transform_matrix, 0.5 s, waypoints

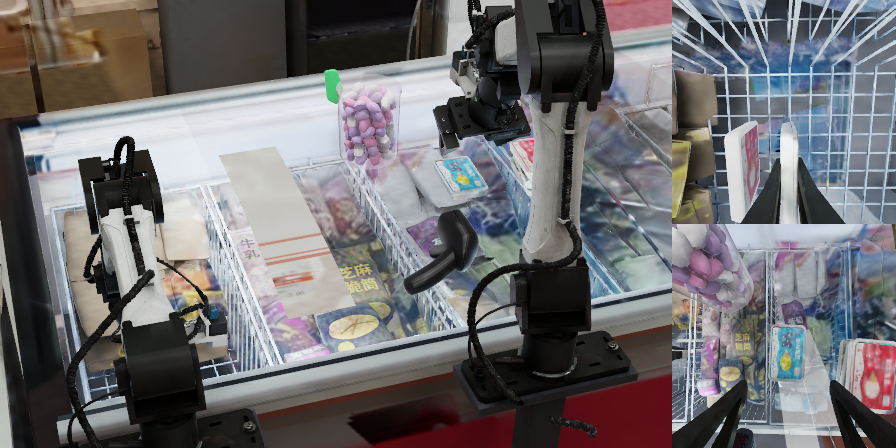R 426 -310 495, 49 1 -87, 0 -100 -1, 85. L 422 165 146, 0 -34 -94, -100 0 0, 15. Camera -874 312 1351, 78 -25 -58, -30 -95 0
right matrix: 0.872 0.000 0.489 0.426 -0.003 -1.000 0.005 -0.310 0.489 -0.006 -0.872 0.495; gripper: 0.085
left matrix: 0.001 -1.000 -0.004 0.422 -0.942 0.000 -0.337 0.165 0.337 0.004 -0.942 0.146; gripper: 0.015

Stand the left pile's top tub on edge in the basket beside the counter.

right matrix: 0.878 -0.050 0.476 0.423 -0.048 -0.999 -0.016 -0.310 0.476 -0.008 -0.879 0.443; gripper: 0.086
left matrix: -0.001 -1.000 0.000 0.442 -0.941 0.001 -0.339 0.164 0.339 0.000 -0.941 0.139; gripper: 0.012
